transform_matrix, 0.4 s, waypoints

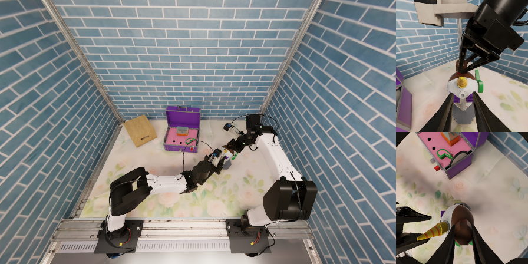R 358 -246 194, 35 40 -85, 75 -67 0, 28. L 303 -195 177, 74 -67 -12, -67 -74 0, 33. Camera -54 -58 801, 64 -1 -77, -1 -100 1
right matrix: 0.567 0.746 0.349 0.358 0.632 -0.666 0.397 -0.246 0.529 -0.005 -0.849 0.194; gripper: 0.028
left matrix: 0.086 -0.672 0.735 0.303 -0.082 -0.740 -0.667 -0.195 0.993 -0.003 -0.119 0.177; gripper: 0.033

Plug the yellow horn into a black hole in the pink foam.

right matrix: 0.568 0.746 0.349 0.358 0.631 -0.666 0.397 -0.246 0.529 -0.005 -0.849 0.194; gripper: 0.018
left matrix: 0.081 -0.673 0.735 0.302 -0.073 -0.740 -0.669 -0.194 0.994 0.001 -0.109 0.186
